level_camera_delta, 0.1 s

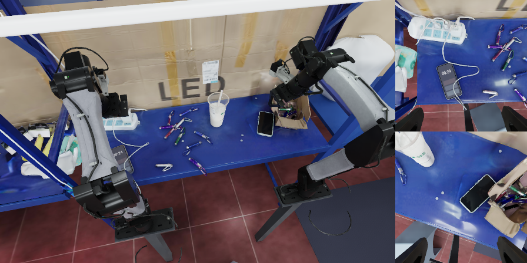R 307 564 597, -21 91 35, 85 0 52, 84. L -285 505 474, -7 87 48, 99 -1 17, 92. Camera 815, 0 79 62, 100 1 0

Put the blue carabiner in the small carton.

R470509496505481496496
